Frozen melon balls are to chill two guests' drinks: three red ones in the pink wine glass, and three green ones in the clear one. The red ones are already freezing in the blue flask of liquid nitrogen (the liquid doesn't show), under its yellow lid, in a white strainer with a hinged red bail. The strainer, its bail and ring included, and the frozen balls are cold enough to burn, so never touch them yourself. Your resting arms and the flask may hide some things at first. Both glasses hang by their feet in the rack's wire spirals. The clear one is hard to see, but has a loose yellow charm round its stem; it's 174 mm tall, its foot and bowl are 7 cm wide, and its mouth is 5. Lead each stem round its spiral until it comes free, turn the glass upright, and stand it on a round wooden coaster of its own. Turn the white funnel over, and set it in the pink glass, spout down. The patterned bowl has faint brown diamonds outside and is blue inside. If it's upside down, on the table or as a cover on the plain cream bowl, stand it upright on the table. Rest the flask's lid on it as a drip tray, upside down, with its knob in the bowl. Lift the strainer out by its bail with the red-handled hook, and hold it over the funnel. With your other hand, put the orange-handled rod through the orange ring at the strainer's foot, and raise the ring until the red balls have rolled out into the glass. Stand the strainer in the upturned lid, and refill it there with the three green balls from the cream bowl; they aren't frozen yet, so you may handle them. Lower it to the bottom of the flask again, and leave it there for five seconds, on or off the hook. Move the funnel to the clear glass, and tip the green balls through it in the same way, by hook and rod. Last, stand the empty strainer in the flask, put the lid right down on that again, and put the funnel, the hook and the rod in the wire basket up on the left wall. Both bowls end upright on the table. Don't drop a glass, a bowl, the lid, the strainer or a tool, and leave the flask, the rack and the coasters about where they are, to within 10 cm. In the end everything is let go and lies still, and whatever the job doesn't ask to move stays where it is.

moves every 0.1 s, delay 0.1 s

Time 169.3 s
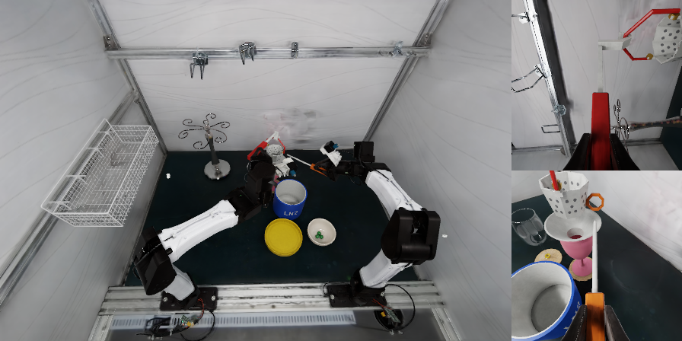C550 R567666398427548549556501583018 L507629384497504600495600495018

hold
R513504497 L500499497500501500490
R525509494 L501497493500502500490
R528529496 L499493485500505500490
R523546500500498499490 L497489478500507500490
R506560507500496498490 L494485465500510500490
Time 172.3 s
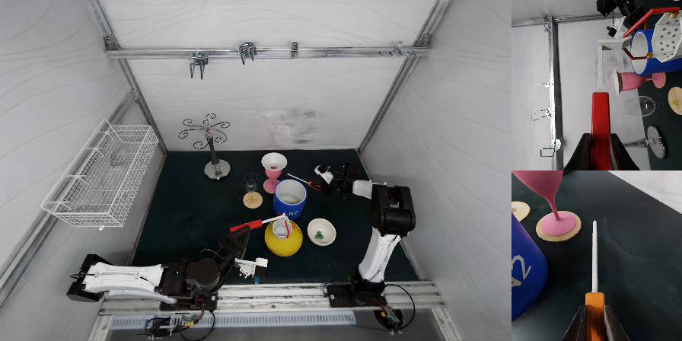C550 R573707406428552545553500585018 L498652323555507583490599498018

hold
hold
hold
hold
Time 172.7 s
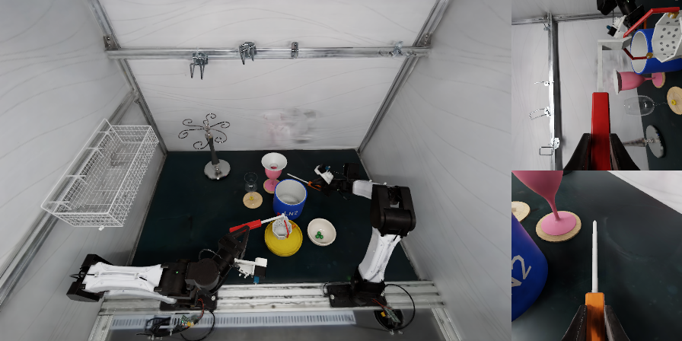C550 R573707406428552545553500585018 L498652323555507583490599498018

R500512499 L500502500
R500523499 L500504500
R499523499 L500509500
R499517497 L500511500
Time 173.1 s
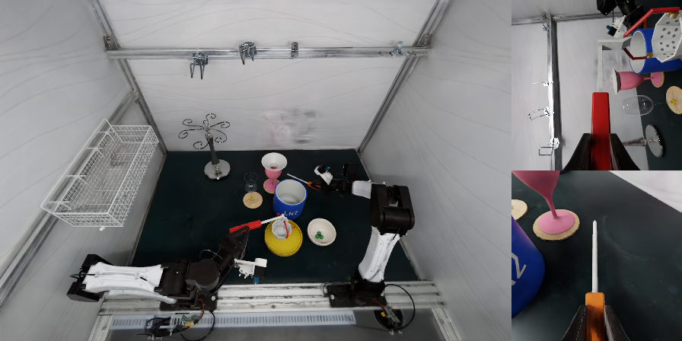C550 R573711407428552545553500585018 L498654323555508583489599498018

R499508496 L500511500
R499503496 L501509500
R499504496 L501504500500500496490
R499504495 L501501500500500496490
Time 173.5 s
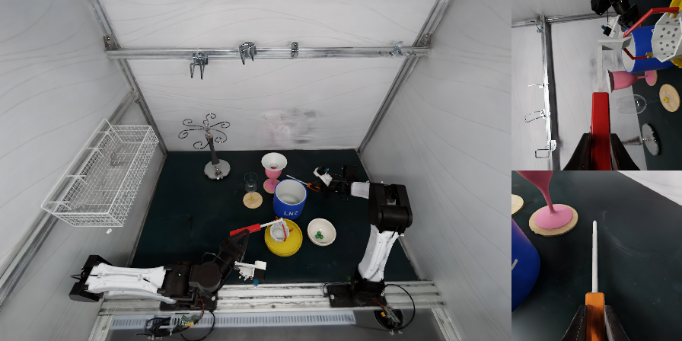C550 R573712407428552546553500585018 L498659323555509583486599498018

R499507495 L501497500500500495490
R499508497 L501495500500500495490
R500511499 L501494500500500496490
R500515500 L501494500500500496490
